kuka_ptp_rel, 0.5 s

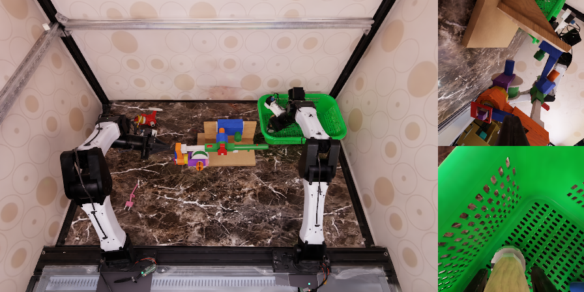R joints 4 141 124 -49 -19 -36, 574 -269 52, 38 31 -87, 62 -78 0, 42. L joints 6 117 89 -72 70 -18, 379 188 161, 5 -94 -33, 51 -26 82, 0. Camera -89 -15 912, 53 0 -85, 0 -100 0

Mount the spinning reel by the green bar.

R: PTP_REL {A1 -0.04, A2 0.09, A3 0.09, A4 -0.03, A5 -0.03, A6 -0.04}
R: GRIP(43.3)
